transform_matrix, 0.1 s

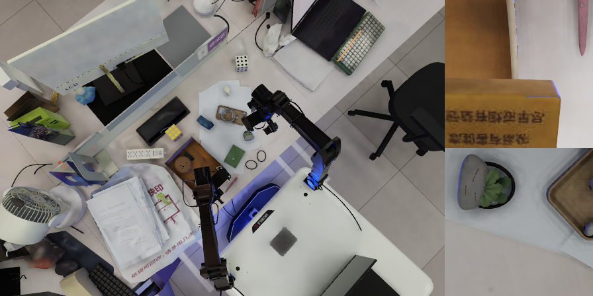R 374 -312 140, 5 16 -99, 97 -26 0, 87. L 332 46 133, 3 -11 -99, -100 6 -4, 50. Camera 307 0 1279, 9 -10 -99, -73 -69 0
right matrix: 0.257 0.965 0.046 0.374 0.951 -0.262 0.163 -0.312 0.170 0.002 -0.986 0.140; gripper: 0.087
left matrix: -0.061 -0.998 0.030 0.332 -0.993 0.057 -0.107 0.046 0.105 -0.036 -0.994 0.133; gripper: 0.050

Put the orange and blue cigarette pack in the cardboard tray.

right matrix: 0.258 0.965 0.046 0.374 0.951 -0.262 0.162 -0.312 0.169 0.002 -0.986 0.140; gripper: 0.088
left matrix: -0.042 -0.999 0.020 0.355 -0.994 0.040 -0.104 0.025 0.103 -0.024 -0.994 0.124; gripper: 0.045
